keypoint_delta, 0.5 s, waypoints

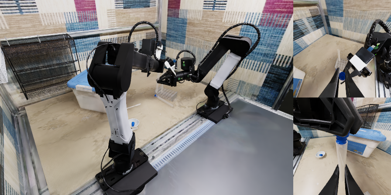R 69 404 802, -97 11 -24, -24 -5 97, 13. L 68 314 798, 40 39 83, 90 -1 -43, 14. Camera 564, 0 54 84, 100 0 0

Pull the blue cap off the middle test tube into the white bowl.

R504509500496512517504516491 L501487503486486512510486500
